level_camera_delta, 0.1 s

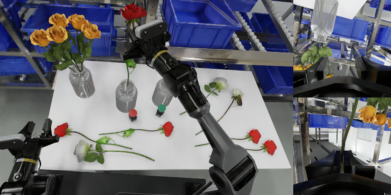R 11 385 430, -54 15 83, -84 5 -55, 5. L -299 635 208, -8 24 97, -97 22 -13, 48. Camera 845, 11 88 47, 99 -13 0

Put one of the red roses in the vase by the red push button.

R496532497500499501495 L500500500500500500501
